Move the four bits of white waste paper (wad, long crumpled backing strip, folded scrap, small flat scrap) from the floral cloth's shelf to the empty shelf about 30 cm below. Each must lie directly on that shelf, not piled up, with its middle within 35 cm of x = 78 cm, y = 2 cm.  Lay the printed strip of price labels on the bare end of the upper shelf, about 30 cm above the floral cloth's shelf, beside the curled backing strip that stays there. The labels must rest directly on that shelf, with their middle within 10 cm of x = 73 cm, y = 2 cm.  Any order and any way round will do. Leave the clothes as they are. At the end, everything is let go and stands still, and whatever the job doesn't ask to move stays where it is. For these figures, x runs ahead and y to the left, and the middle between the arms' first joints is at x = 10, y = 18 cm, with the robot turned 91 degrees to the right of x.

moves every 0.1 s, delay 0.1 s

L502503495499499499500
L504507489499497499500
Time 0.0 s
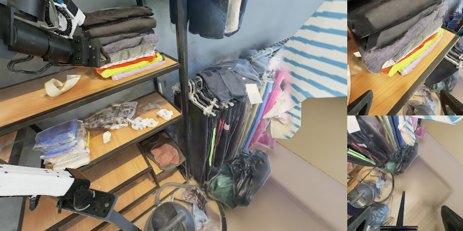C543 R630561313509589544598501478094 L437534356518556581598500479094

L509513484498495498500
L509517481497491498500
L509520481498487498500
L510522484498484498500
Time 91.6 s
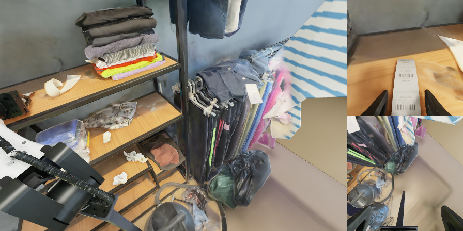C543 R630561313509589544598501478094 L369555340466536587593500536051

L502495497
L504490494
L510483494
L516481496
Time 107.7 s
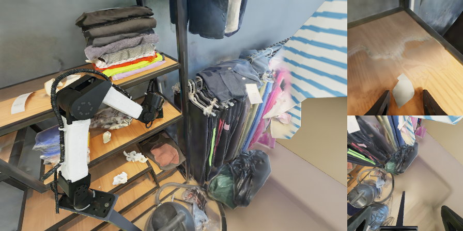C543 R630561313509589544598501478094 L461633406497559581600499505046

hold
hold
hold
hold
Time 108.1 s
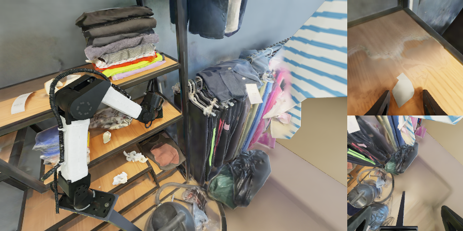C543 R630561313509589544598501478094 L461633406498559581600498504046

L498500501
L496500501
L496502501
L497505501
L497506501
L498508501
L498508501
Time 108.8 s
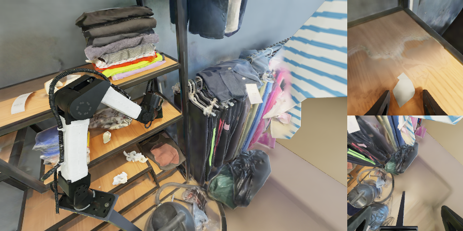C543 R630561313509589544598501478094 L461633406498559581600498504046

L498508501
L498508502
L498508502
L498508501500499501495
L499507501500499501495
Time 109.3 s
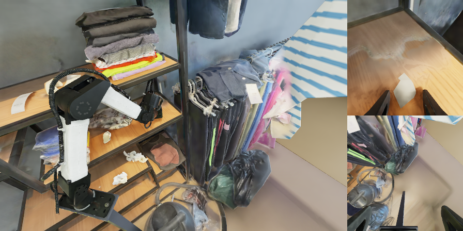C543 R630561313509589544598501478094 L460633406498558581600497504045

L500507500500500501495
L499507499499500502495
L499507498498500502495
L499507497498500502495
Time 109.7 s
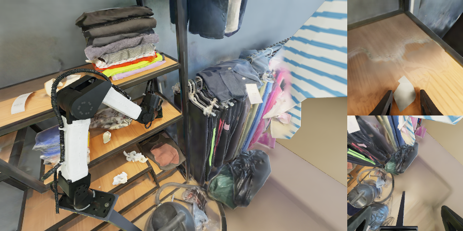C543 R630561313509589544598501478094 L460633407498557582600497504037

L499507497497500501495
L500507497497500501495
L501507497497500501495
L501506497497501501495
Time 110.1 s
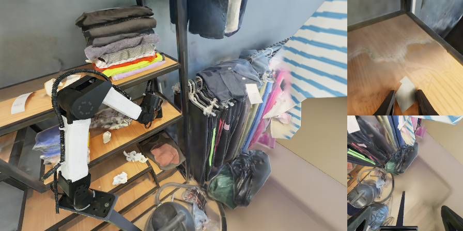C543 R630561313509589544598501478094 L459633408496556583600498506030

L501506497497501500495
L502506497497501500495
L502506497497501500495
L502506497497502500495
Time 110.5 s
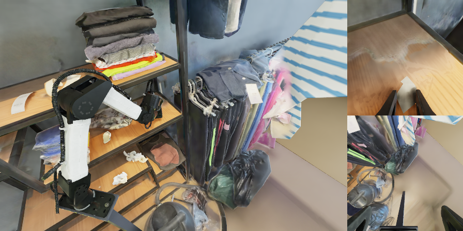C543 R630561313509589544598501478094 L459633408496556583600499506027

L502506497497501500508
L503506497497502500500
L503506496497502500500
L502506497497502500500
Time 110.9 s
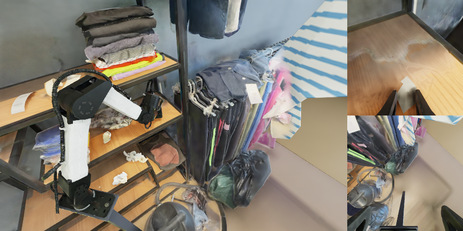C543 R630561313509589544598501478094 L459633408496556583600499506026

L502506497497502500500
L503506496497501500500
L503506496497501500500
L502506497497501500500
L501506497497501500500
L501504497497501500500
L502502497497502500500
L502500497497502500500
L502498496497502500500
L503496496497502500500
L503495496497501500500
L503495496497501500500
L502494497497501500500
L501494497
L501494497
L502494497
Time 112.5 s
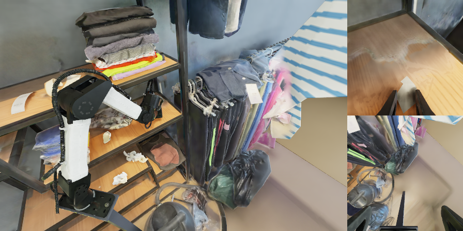C543 R630561313509589544598501478094 L459633408495556582600499506026

L502494497
L502494497
L501494498
L501495499
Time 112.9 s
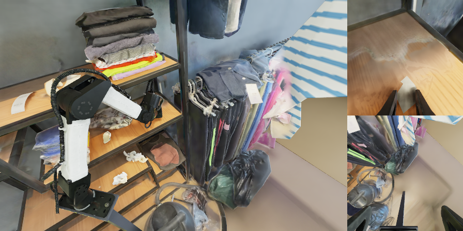C543 R630561313509589544598501478094 L459633407496559581600500505026

L500495501
L500495502
L500495502
L501495502
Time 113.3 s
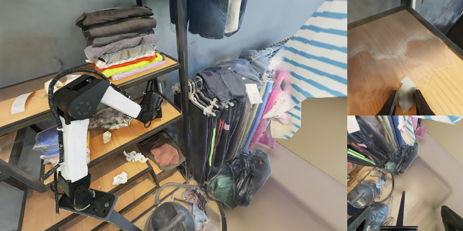C543 R630561313509589544598501478094 L459633406496560580600500505026

L501496502
L500496502
L500496503
L501496502
L501496502
L501496502
L501496502
L501496502
L501496502
L500496502
L500496502
L501496502
L502493500
L502491498
L504490492502499499500
L506492485502498499500
L508497475501496500500
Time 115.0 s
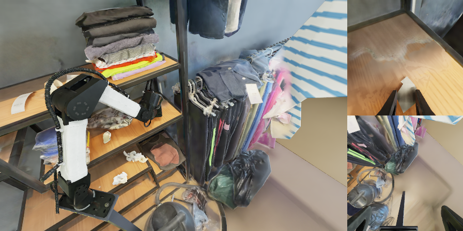C543 R630561313509589544598501478094 L460630406497559581600498505026

L506502467499495501500
L503504463499493502500
L500503462499492502500
L498503466500491503500
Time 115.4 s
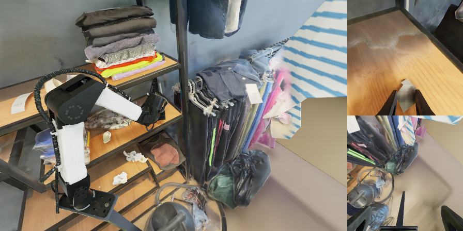C543 R630561313509589544598501478094 L466629396497559581600496506026

L496503470500491503500
L493504477500492503500
L490505481500493504500
L489505488500494504500
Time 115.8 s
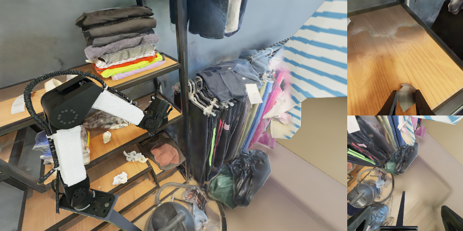C543 R630561313509589544598501478094 L468628389494559581599495511026

L489504491500495504500
L490504494500496504500
L491503494500497504500
L492503494500498504500
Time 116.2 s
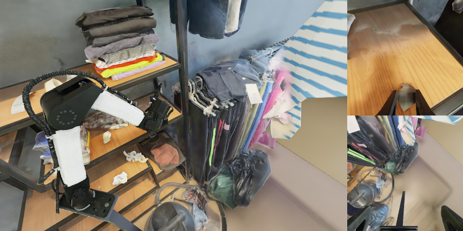C543 R630561313509589544598501478094 L467629388493559580599495513026

L492503495500498504500
L493503495500498504500
L495502497500499503500
L497501498
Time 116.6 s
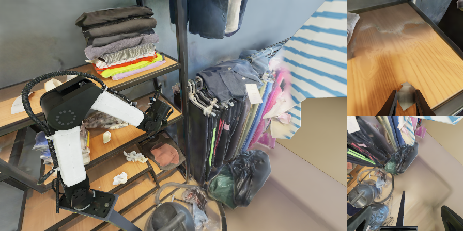C543 R630561313509589544598501478094 L466629387489559580599498515026

hold
hold
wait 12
L501495495
L502490490
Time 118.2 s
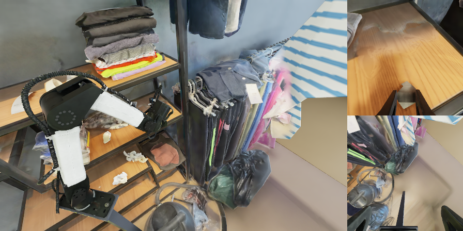C543 R630561313509589544598501478094 L465629386489559580599499515026

L507486478501500500500
L512485468502500499500
L513494457
L512502452502497500500
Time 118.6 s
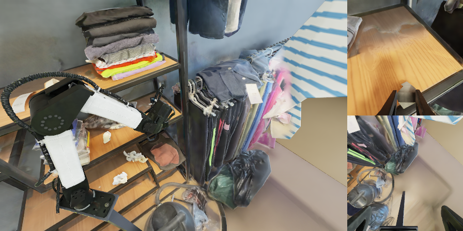C543 R630561313509589544598501478094 L470623377493557582599497510026

L506517451503495501500
L501527451504494501500
L492542456504492501500
L487554462504491502500
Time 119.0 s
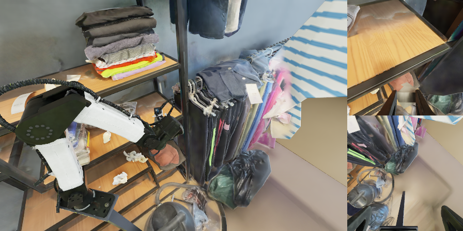C543 R630561313509589544598501478094 L475628361495555583600496509026

L479567470504489503500
L476569476505489501500
L474567484506488498500
L472566489506488496500
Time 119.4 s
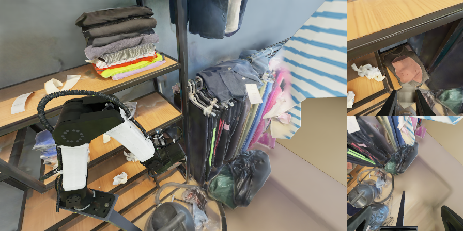C543 R630561313509589544598501478094 L469647351486555582599503515026

L468564495506488495500
L464563498505488495500
L458560503504486495500
L454558507503485494500
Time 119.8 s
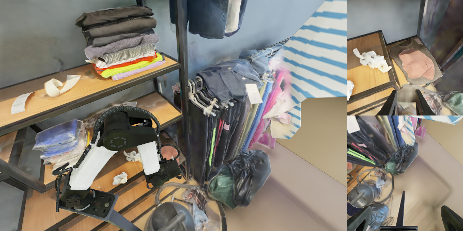C543 R630561313509589544598501478094 L458670348477554581597503525026

L449554513502483494500
L448552514501483494500
L450548515500483494500
L454546515498484494500
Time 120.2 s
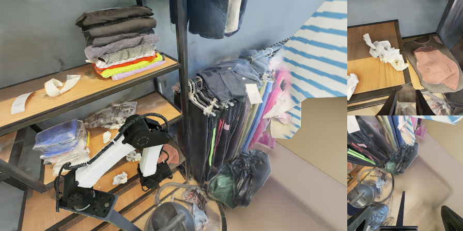C543 R630561313509589544598501478094 L440685352463554576590501543026

L463542514498488495500
L469539511497491496500
L482536505497496497500
L490534500497499499500
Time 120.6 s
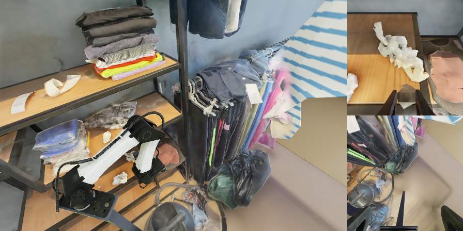C543 R630561313509589544598501478094 L431694357457556570584496555026

L495531496
L496528493
L493522491497500501500
L493519491497500502500
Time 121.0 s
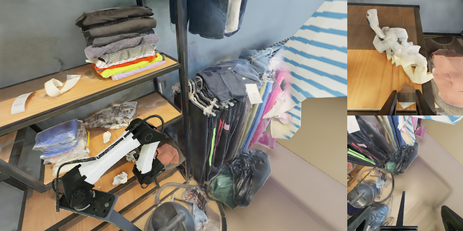C543 R630561313509589544598501478094 L431701358457557570583495555026

L492516490497500502500
L492515490497500502500
L490513489496500502500
L490513489496500502500
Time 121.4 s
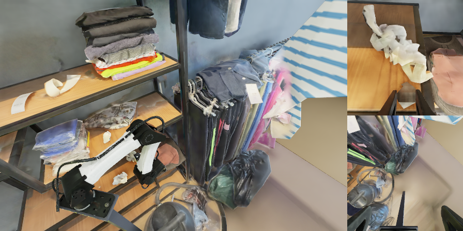C543 R630561313509589544598501478094 L432702358457557570583494555026

L490513489497500502500
L490513489497500502500
L492511491497500502500
L497506496
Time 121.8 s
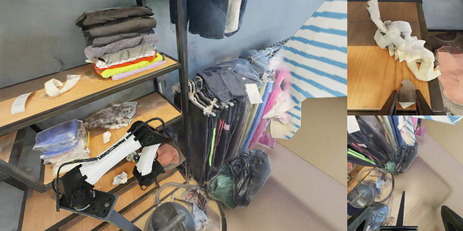C543 R630561313509589544598501478094 L429704356456558569583498555026

L501502500
hold
hold
hold
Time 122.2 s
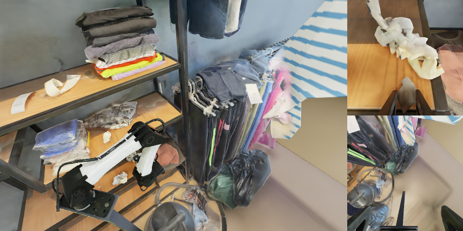C543 R630561313509589544598501478094 L429705356457558569583497555026

hold
hold
hold
hold
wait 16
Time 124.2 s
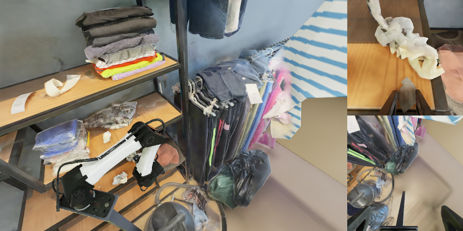C543 R630561313509589544598501478094 L429705356457558569583497555026

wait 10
L497500500
L494500500
L493500499
L492500499
L493499498
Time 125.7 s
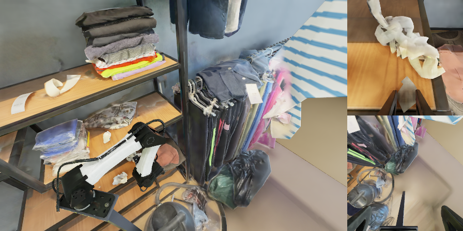C543 R630561313509589544598501478094 L429705356457558569584496555026

L492499498
L493499498
L493499498
L493499497
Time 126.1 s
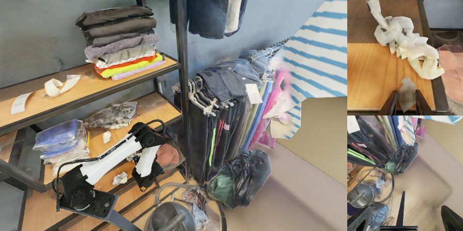C543 R630561313509589544598501478094 L429705356458558570584495555027

L493499497
L494499498
L497500499
hold
